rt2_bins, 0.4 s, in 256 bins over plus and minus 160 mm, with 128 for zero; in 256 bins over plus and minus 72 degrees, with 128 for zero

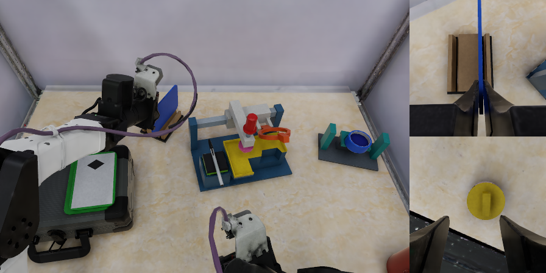R 124 -77 104, 53 29 -80, 41 -91 -6, 59. L 548 125 118, 78 -39 -49, -45 -89 -1, 4. Camera 8 5 719, 61 -2 -79, -1 -100 2

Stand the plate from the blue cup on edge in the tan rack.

0 128 128 129 128 127 129 78 128 128 128 128 128 129 255
